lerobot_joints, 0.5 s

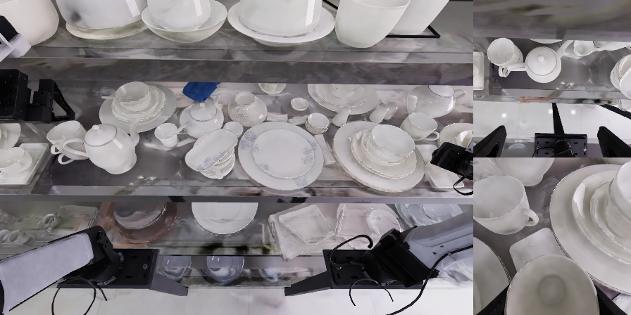R joints -54 92 41 9 -17 -16, 278 -607 73, 66 -39 -65, -51 -86 0, 72. L joints 23 63 91 -92 11 19, 192 354 310, 47 0 -88, 2 -100 1, 95. Camera -77 21 566, 58 -1 -81, 0 -100 1
{"right_j1.pos": -54.0, "right_j2.pos": 92.3, "right_j3.pos": 40.8, "right_j4.pos": 8.6, "right_j5.pos": -17.5, "right_j6.pos": -15.8, "right_grip.pos": 76, "left_j1.pos": 22.6, "left_j2.pos": 62.9, "left_j3.pos": 90.6, "left_j4.pos": -91.7, "left_j5.pos": 10.5, "left_j6.pos": 18.5, "left_grip.pos": 100}

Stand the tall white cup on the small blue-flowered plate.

{"right_j1.pos": -54.0, "right_j2.pos": 87.2, "right_j3.pos": 43.7, "right_j4.pos": 5.4, "right_j5.pos": -18.9, "right_j6.pos": -14.5, "right_grip.pos": 69, "left_j1.pos": 22.6, "left_j2.pos": 62.9, "left_j3.pos": 90.6, "left_j4.pos": -91.7, "left_j5.pos": 10.5, "left_j6.pos": 18.5, "left_grip.pos": 100}
